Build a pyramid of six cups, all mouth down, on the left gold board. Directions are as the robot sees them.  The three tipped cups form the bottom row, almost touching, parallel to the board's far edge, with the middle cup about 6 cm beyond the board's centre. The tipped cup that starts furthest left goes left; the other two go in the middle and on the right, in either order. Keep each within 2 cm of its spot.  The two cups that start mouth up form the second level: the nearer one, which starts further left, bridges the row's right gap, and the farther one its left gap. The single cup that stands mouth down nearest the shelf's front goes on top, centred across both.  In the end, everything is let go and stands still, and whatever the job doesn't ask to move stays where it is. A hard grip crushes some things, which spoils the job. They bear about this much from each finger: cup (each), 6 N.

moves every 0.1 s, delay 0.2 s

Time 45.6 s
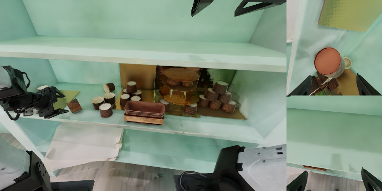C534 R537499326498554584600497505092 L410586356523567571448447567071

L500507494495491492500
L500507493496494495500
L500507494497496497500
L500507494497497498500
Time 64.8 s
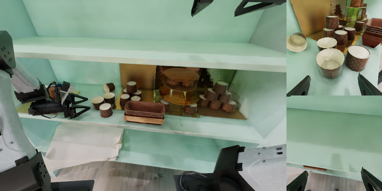C534 R537499326498554584600497505092 L434590362587520546546501411077

L505494501502500496500
L505494501501500496500
L505494501501500497500
L504495501
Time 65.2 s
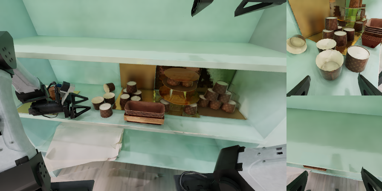C534 R537499326498554584600497505092 L434589362587518546546502411077

L502497500
L501498500
hold
hold
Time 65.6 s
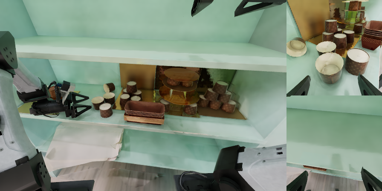C534 R537499326498554584600497505092 L435588362587516546546502411077

hold
hold
L502501502500499499500
L502501506
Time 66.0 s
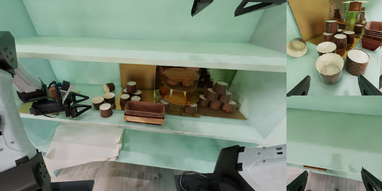C534 R537499326498554584600497505092 L435588362587516546546501411077

L506502506497499498500
L508501507496499498500
L510500505494500497500
L511497505493500496500
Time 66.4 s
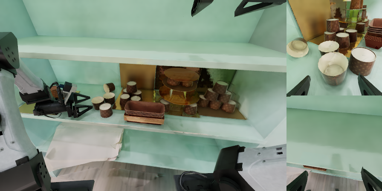C534 R537499326498554584600497505092 L436591365587516547546506412077

L511496505495501497500
L511496503495501498500
L507494502497501498500
L505494502
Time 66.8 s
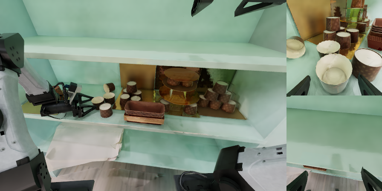C534 R537499326498554584600497505092 L440593367588516545545501411077

L505495503
L506495503500501500500
L507496501
L505497503
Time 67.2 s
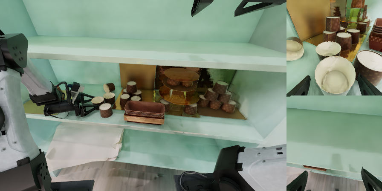C534 R537499326498554584600497505092 L442593368589516544544500410077

L503497502
L502497499499499500492
L501497498499499500492
L500495498
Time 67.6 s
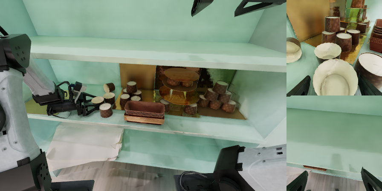C534 R537499326498554584600497505092 L443594369589516543544500410073

L500494499
L500494500
L500495500
L500497500
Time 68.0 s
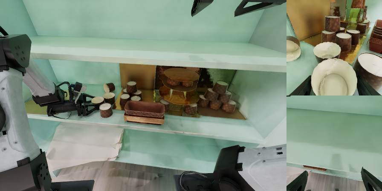C534 R537499326498554584600497505092 L443593369589516543544498410069

hold
hold
hold
hold
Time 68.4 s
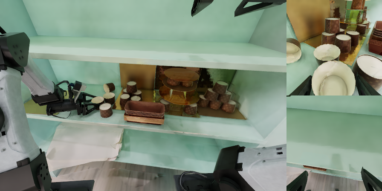C534 R537499326498554584600497505092 L443592369589516544544499410069

L500501500500500501492
L500501500500500501492
hold
hold
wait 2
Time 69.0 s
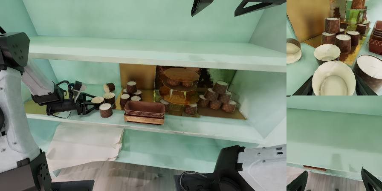C534 R537499326498554584600497505092 L443592369589516544544499410063

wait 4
L499492500503500501500
L499484500505500503500
L500475500507500503500
L500472499508500503500
L493475497508498505500
L485478496508495507500
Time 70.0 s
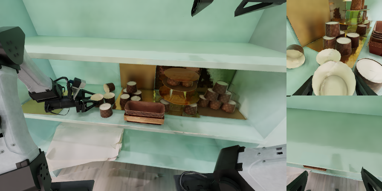C534 R537499326498554584600497505092 L443586369588517545544507411063

L471486496508491511500
L459492496507487514500
L452499496505485517500
L452503495504485518500
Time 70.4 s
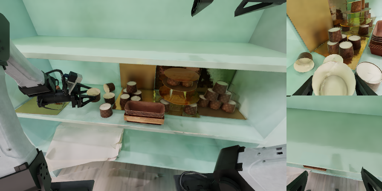C534 R537499326498554584600497505092 L437579369582522553549521415063

L465505496502490513500
L465505497502491513500
L462503499503490515500
L463499501504491514500
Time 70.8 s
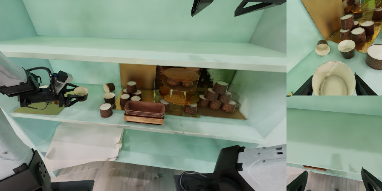C534 R537499326498554584600497505092 L425579367570532563555532423063

L460496499503490515500
L456497499503490517500
L459496500503491515500
L457497498502491517500
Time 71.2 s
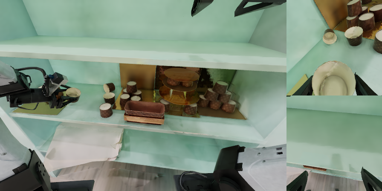C534 R537499326498554584600497505092 L414580366558540571557543429063

L454498497501490518500
L460496498501491515500
L457497497500491516500
L454499497499491518500
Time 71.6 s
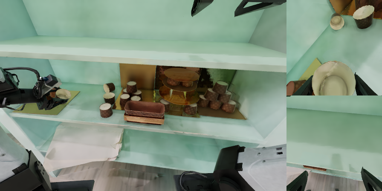C534 R537499326498554584600497505092 L403581364544549576556551435063

L459498498499492515500
L458502496497492516500
L455506495495491516500
L460505496496492514500
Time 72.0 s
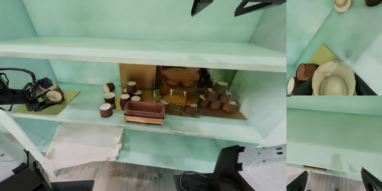C534 R537499326498554584600497505092 L393583363531556577553557437063

L457500496495491516500
L454497496494490518500
L450499497491488520500
L452503497489487519500
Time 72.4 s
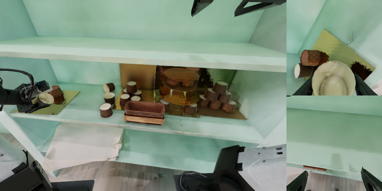C534 R537499326498554584600497505092 L382585361516565575548561437063

L464503498491490513500
L472510500490490510500
L478515501488491508500
L481519501488491506500
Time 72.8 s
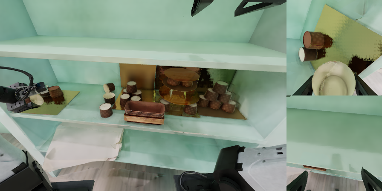C534 R537499326498554584600497505092 L372586359497573569544562436063

L483519504486488506500
L485519504485486506500
L486514505487487505500
L486512503488486505500
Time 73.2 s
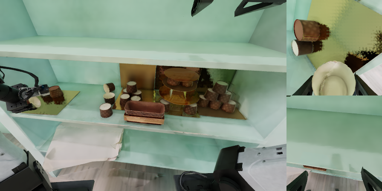C534 R537499326498554584600497505092 L370589360486580558544557431063

L487512503488484506500
L489511505489483507500
L490511506489483507500
L488510502492486504500
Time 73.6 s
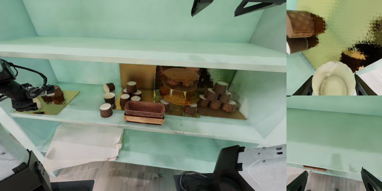C534 R537499326498554584600497505092 L369591361475585546546552429063

L488509500496489502500
L488507500498492501500
L491507502499495500500
L492508503499496499500
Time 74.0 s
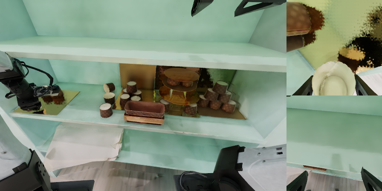C534 R537499326498554584600497505092 L369592361468586539550550429063

L493508504500496499500
L495507502500497499500
L496503501
L497499502
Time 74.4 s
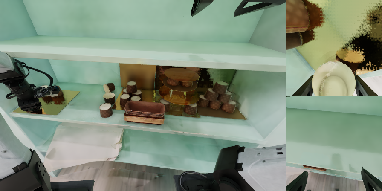C534 R537499326498554584600497505092 L368595361468587537552549430063

L497499503
L498499503
L498500502
hold
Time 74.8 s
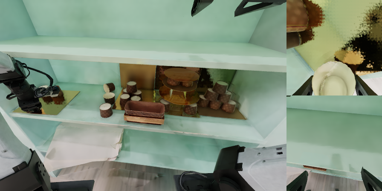C534 R537499326498554584600497505092 L367594362467587537553549431063

hold
hold
hold
hold
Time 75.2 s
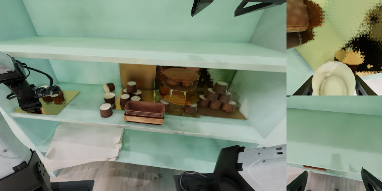C534 R537499326498554584600497505092 L367594362467587537553549431063

hold
L500500500500500500513
L500500500500500500513
L500500500500500500507
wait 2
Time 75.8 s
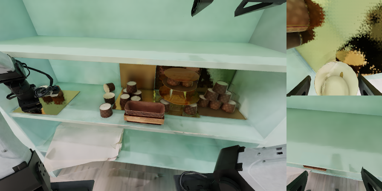C534 R537499326498554584600497505092 L367594362467587537553549431075

hold
L505498500502502498500
L509495500503504496500
L518495503508509491500
L525494507512513486500
L531494508515515482500
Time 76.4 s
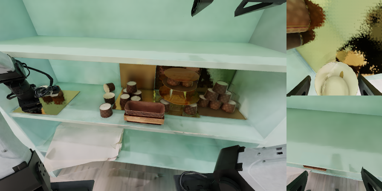C534 R537499326498554584600497505092 L368594363470587539553550431075

L536494507516517480500
L539493507517517479500
L540491506518516478500
L541487507519515478500
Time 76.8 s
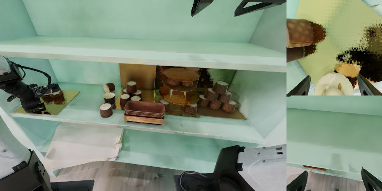C534 R537499326498554584600497505092 L375595366490584553554549432075

L543483507520514477500
L547484507519514476500
L549485505517513474500
L553488503515512472500
